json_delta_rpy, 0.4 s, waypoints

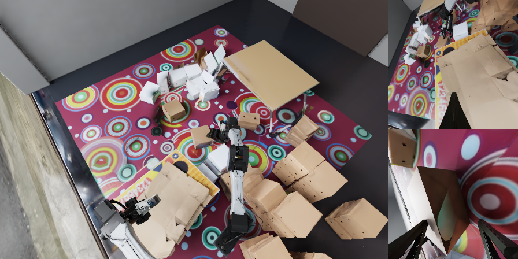R 442 -521 52, 59 25 -76, -61 -48 -63, 91. L 347 37 369, 12 -75 -65, -91 17 -37, 0. Camera 85 36 1260, 35 -37 -86, -72 -69 0

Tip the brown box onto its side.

{"right": {"position": {"x": -22.5, "y": -17.5, "z": -3.1}, "rotation": {"roll": -1.5, "pitch": 3.3, "yaw": -3.4}, "grip": 0.98}}
